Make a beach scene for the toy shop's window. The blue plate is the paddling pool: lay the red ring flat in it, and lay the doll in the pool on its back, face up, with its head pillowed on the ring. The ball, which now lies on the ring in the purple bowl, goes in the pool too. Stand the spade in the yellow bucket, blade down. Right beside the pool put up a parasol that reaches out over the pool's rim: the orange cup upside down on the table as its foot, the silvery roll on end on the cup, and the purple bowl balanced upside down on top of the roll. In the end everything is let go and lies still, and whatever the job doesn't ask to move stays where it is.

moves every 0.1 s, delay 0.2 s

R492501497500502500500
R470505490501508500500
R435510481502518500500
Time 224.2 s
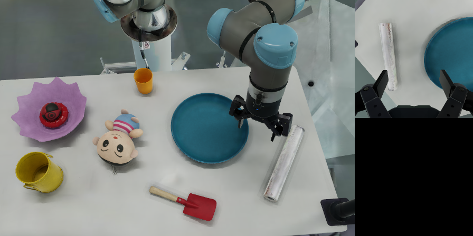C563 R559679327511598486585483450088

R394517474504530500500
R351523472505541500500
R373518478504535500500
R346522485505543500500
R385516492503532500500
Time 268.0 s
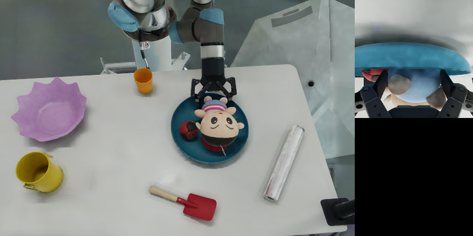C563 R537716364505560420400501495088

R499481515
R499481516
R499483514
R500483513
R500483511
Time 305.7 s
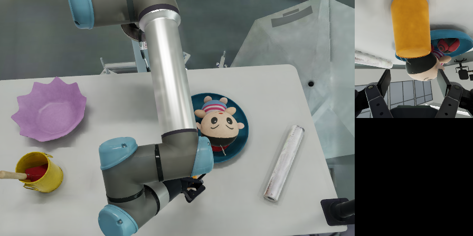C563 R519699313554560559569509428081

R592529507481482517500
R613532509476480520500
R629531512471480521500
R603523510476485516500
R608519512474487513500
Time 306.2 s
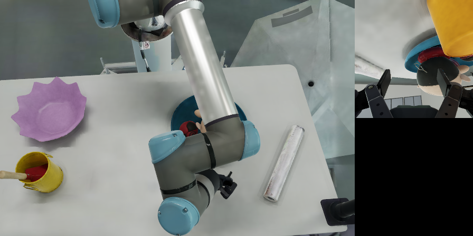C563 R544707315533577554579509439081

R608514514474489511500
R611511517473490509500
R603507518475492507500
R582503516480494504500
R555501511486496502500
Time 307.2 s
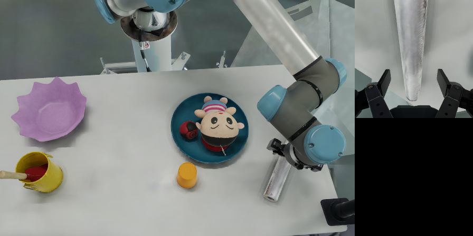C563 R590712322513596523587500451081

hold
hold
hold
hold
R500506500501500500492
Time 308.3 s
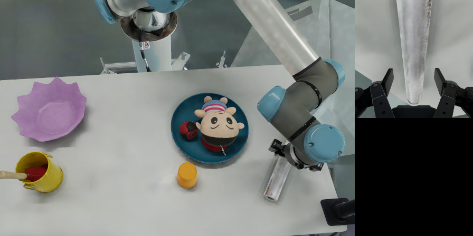C563 R591715322513596523587500451072

R499518500
R499515500
R499512500500500501460
R499509500500500501460
R499507500500500501460
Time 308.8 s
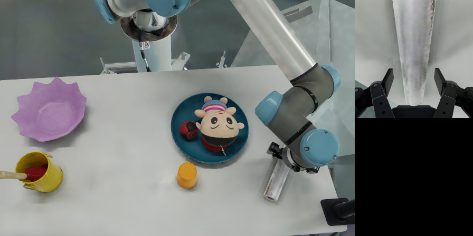C563 R591720322513597523587500451072

R499506500
R500505501500500500460
R500504501500500500460
R499496501500500500460
R498487502501500500460
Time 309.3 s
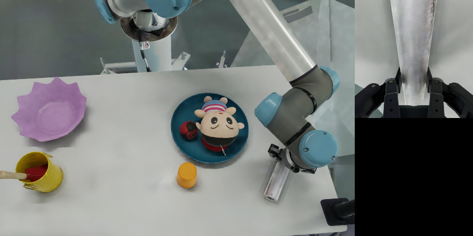C563 R591721322513597522587500451041

R498481502501500500460
R498475502
R500471500
R500476500
R500482499
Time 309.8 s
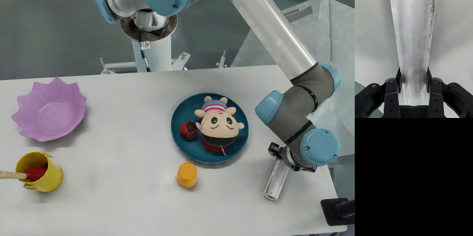C563 R590718323512596523587501451040

R500488499
R500492499
R500494499
R500495499
R500496499
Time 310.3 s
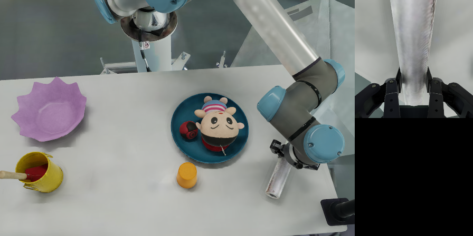C563 R590714323512596523587501451040

R500497499
hold
hold
hold
hold
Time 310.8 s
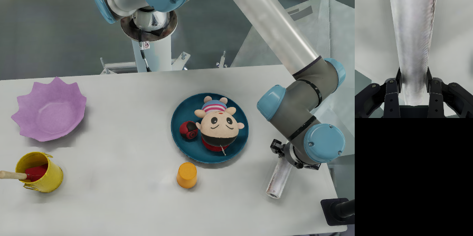C563 R590713323513596523587500451040

hold
R500501499
R498501496498499498490
R496500490496497495490
R493500483494495491490
R489498476491493487490
R484495470488491484490
R479492464485488481490
R474488460481486479490
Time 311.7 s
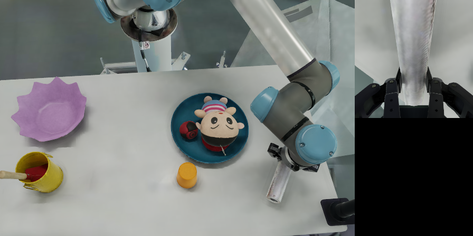C563 R588713317522596517589488456040

R468484457477484477490
R462479455473483477490
R455474456469482477490
R449468458465481478490
R443463462461480479490
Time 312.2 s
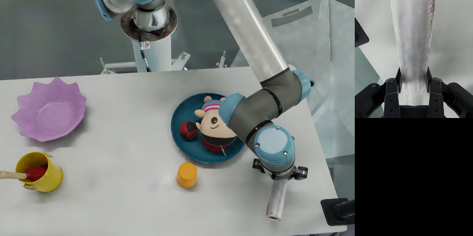C563 R578708304543590499588458478040

R437458467458479481490
R432453474455479483490
R428450481452480486490
R425447489450481489490
R423445498449483492490
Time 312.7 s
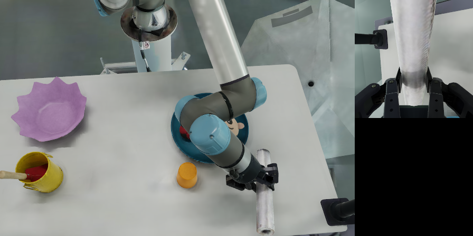C563 R562696294561576477579441515040

R423444507449484495490
R425445515450486498490
R428447522451488500490
R433450527453489502490
R438454530456491504490
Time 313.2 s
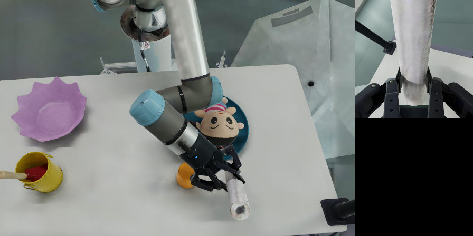C563 R537678295572550452568458560040

R444458532460493505490
R451463532465494505490
R460469530470496505490
R468476526476497504490
R478483520483498503490
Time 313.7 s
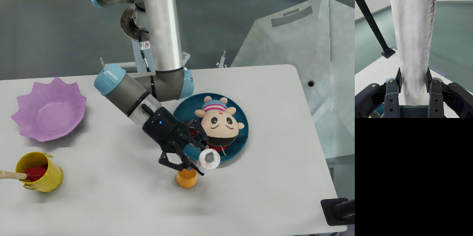C563 R522667303575533442565486575040

R486490513489499502490
R492494508494499502490
R496497504497499501490
R498499502
hold
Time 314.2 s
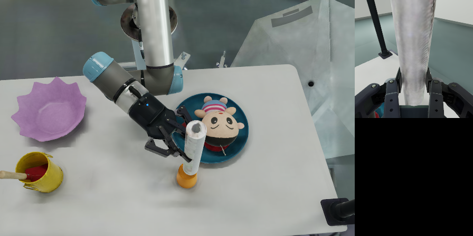C563 R516663307575526439563499577040

hold
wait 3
R498506502
R496512503
R496512503
R497517502
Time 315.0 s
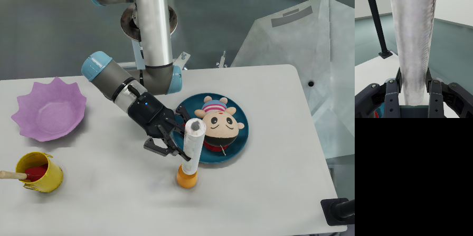C563 R516663308575526439563500578040

R498519501
R499522501
R500519500
R500515500
R500511500
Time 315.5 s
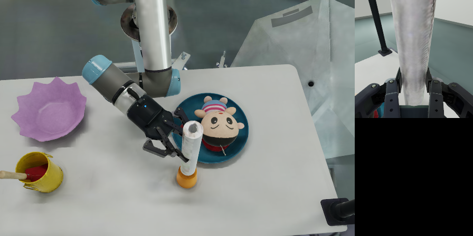C563 R515668308575526439563500578040

R500508500
R500507500
R500506500
R500505500500501500540
R500504500500501500540
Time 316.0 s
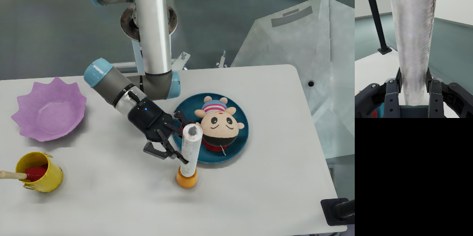C563 R515671308575526439563500578040

R500504500500501500540
R501503500500500500540
R501503500500500500539
R501503500500500500523
R498498502500500500509
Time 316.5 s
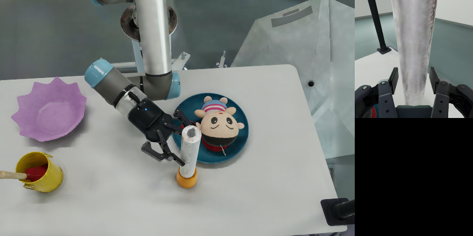C563 R515671308575525439563500577072

R494492505
R491488508
R488483510
R486481511
R485480511
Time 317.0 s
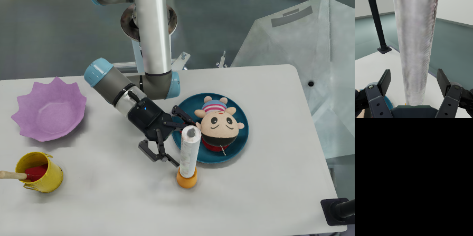C563 R513670310575526439563500577080

R486481510
R486481510
R486481511
R486481511
R486480511
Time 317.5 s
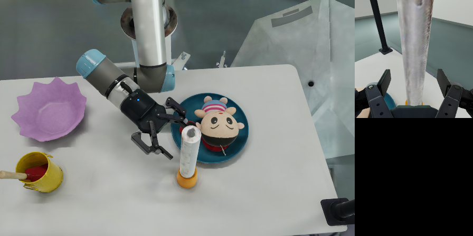C563 R509665313575526439563500577080

R486480511
R485480512
R486481511
R489485508
R493490506
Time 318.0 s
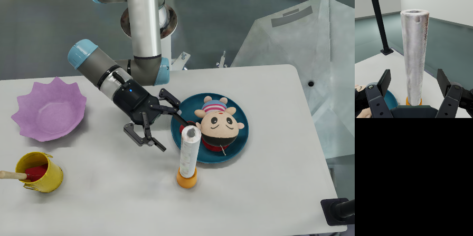C563 R506660316575526439563500577080

R496493503
R497495502
R498496501
R498497501
R499498501
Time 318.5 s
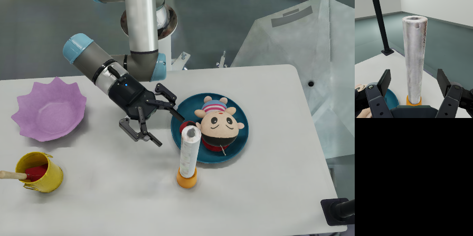C563 R504658317575526439563500577080

hold
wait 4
R500502498502501500500
R498508495505503500500
R495516491510506501500
R491528487516511502500
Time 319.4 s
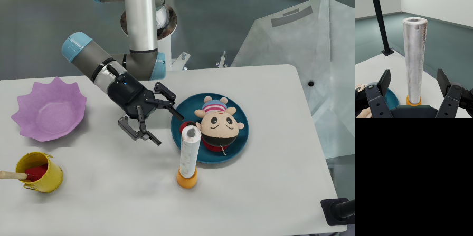C563 R504658317574526438564499577080

R486540485522515504500
R480554485528520506500
R473566488533524509500
R466578495537528512500
R458586505540531516500
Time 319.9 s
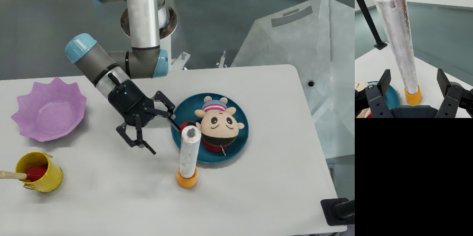C563 R499671313562545436576485563080

R450592518541533520500
R441593533542534524500
R433589548541534529500
R425581561539533533500
R420569572537530537500
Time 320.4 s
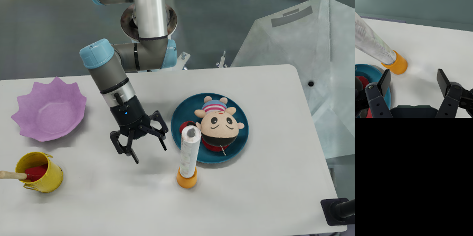C563 R485696317532577445594482529080

R416554579534528540500
R415538582531524542500
R415521581527520544500
R419506576524516544500
R425493569520512542500
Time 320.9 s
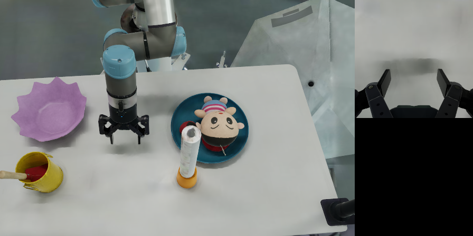C563 R461714339483596476599517498080

R433484560517508539500
R442478549514505535500
R452476539511502531500
R463477529508500525500
R474482519505499518500
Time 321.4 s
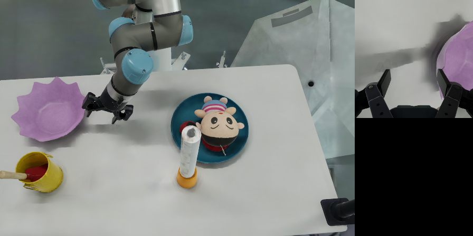C563 R440711358444583498583555496080

R484488512503499512500
R491493506502500507500
R495496503501500503500
R498498501
hold
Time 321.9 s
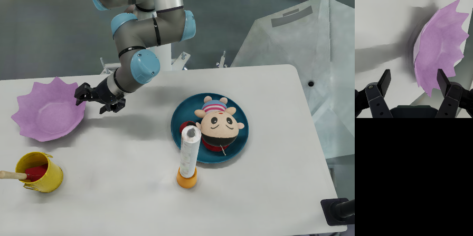C563 R433707363432574501574568499080

hold
hold
R496504499500500500460
R492509499500500500460
R489514500500500500460
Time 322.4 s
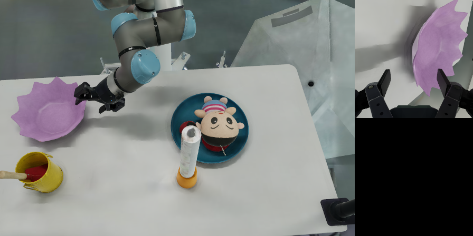C563 R433707363432573501573568499080

R486518500
R485519501500500500470
R484520501500500500484
R484520501
R486518501
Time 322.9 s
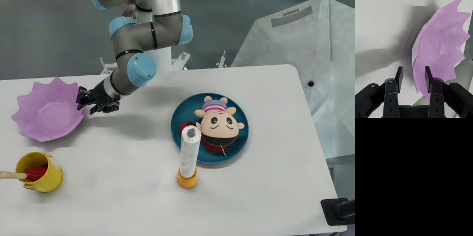C563 R430711363432574501573568499040

R489515502
R492511502500500500460
R495507502500500500460
R497505501500500500460
R498503501
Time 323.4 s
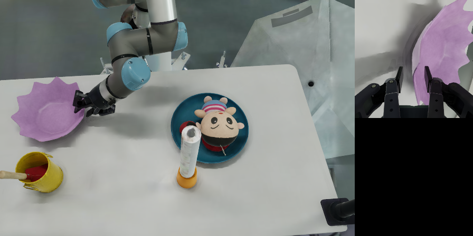C563 R426715363432574501574568498040

R499503501501500500470
R499502501501500500484
R500502501501500500495
R500502501501500500495
R500495501500500500495
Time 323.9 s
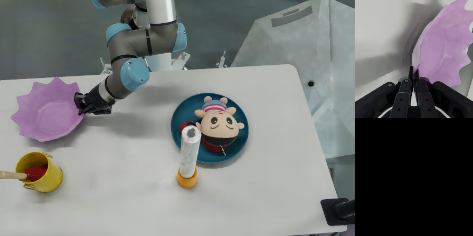C563 R425716363432573501573568499005

R500489501
R500483501
R501478500
R501475499
R501480499
R500479499503496506495
R500478499507492512495
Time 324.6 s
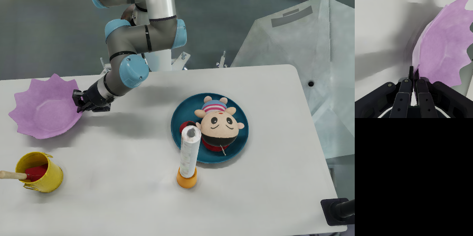C563 R425710364432573501573568499005

R500482498507493512495
R500480498509490515495
R500479498511489518495
R501483498509491515495
R501480498510489517495
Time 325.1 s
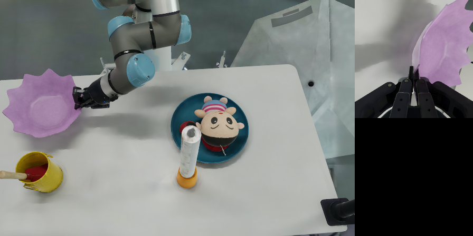C563 R425705364424565501565576509005

R501479498511488518495
R501483498509490515495
R500481499510489516495
R500480499511488518495
R500484499509490515495
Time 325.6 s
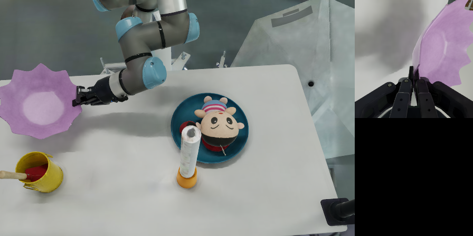C563 R425700363414551498549584524005

R501487499510489517495
R501491499511488518495
R501494499513486521495
R501496498514485523495
R501497498511488518495
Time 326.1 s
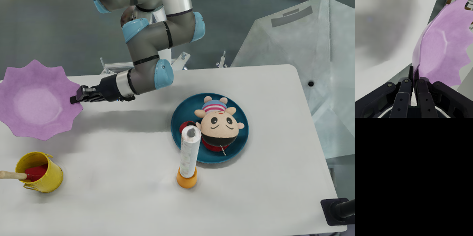C563 R425696363406533492527588540005

R501498498508492512495
R501499499504495507495
R501499499502497503495
hold
hold
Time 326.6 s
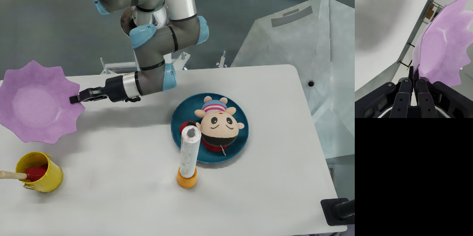C563 R425695363403521486512586549005

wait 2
R501499498
R500496494501498502495
R500492488504495504495
R500487479506491508495
R500481471510486511495
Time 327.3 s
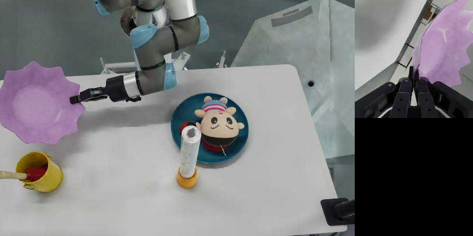C563 R425694362403520484510586550005

R501475463512483515495
R504469456515480520495
R508463451517477524495
R513458447519476529495
R520452443520475533495
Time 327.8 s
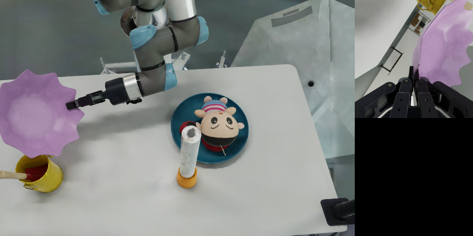C563 R426687352405509469488579560005

R527448442521475538495
R535444444521476543495
R543442447520477548495
R551440451518479552495
R559440457516482555495
